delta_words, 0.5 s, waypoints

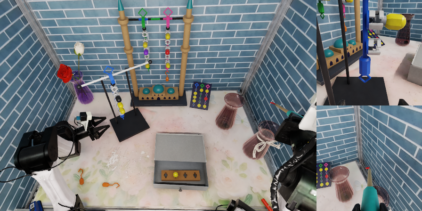R 374 392 278, 43 27 86, 90 -2 -44, 20. L -290 697 489, 88 0 48, 48 -2 -87, 55. Camera 847, -2 76 65, 100 3 0

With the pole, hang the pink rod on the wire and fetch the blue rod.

R right 8 down 9 near 15 tipnear 11 cw 7 tipleft 8 close 20 L right 0 tipaway 0 close 1
